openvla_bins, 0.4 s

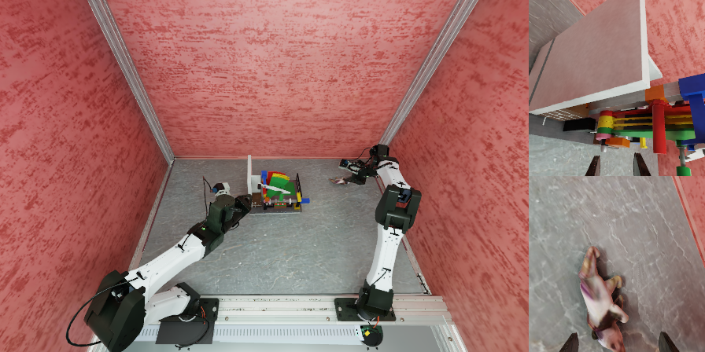R 419 -5 1074, -37 16 92, 35 -89 29, 58. L -62 88 810, 43 -38 82, 60 -56 -57, 23. Camera 892, 1 -64 -77

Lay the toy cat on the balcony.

127 134 135 126 128 128 159 128 128 128 128 128 128 65
